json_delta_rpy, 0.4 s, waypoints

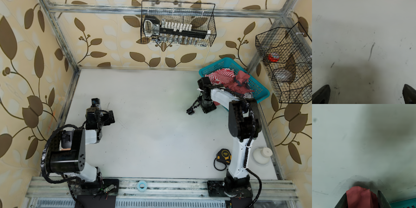R 436 -250 21, 24 -18 -95, 90 40 15, 35. L 365 329 54, 79 6 -61, 14 -99 8, 94. Camera -159 46 961, 55 -1 -84, 1 -100 1

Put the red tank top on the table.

{"right": {"position": {"x": -11.2, "y": 6.3, "z": 41.3}, "rotation": {"roll": 0.4, "pitch": 1.5, "yaw": -0.5}, "grip": 0.00}}
